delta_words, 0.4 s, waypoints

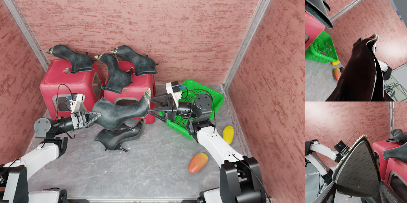R 3 541 420, -99 -8 9, 7 22 97, 65. L -206 587 403, 96 -13 26, 2 -85 -52, 44. Camera 891, 1 78 63, 100 -1 0

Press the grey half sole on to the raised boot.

R right 2 down 5 near 5 tipnear 1 close 6 L right 1 down 2 near 3 tipaway 1 cw 2 tipleft 1 close 44
